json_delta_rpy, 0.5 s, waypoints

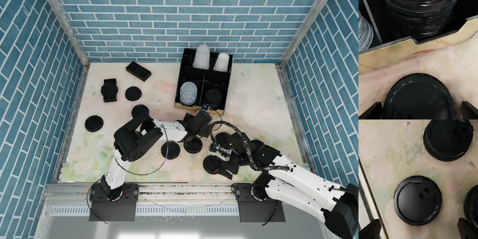R 120 -144 64, 17 45 -88, 93 -36 -1, 94. L 331 -72 19, 61 -32 -72, -48 -88 -2, 94. Camera -139 46 936, 47 -1 -88, 0 -100 1

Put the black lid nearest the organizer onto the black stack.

{"right": {"position": {"x": 0.0, "y": -0.1, "z": -0.1}, "rotation": {"roll": 0.3, "pitch": -0.3, "yaw": -0.1}}, "left": {"position": {"x": 0.8, "y": 2.7, "z": -4.4}, "rotation": {"roll": -0.3, "pitch": 0.3, "yaw": -0.9}, "grip": 0.94}}
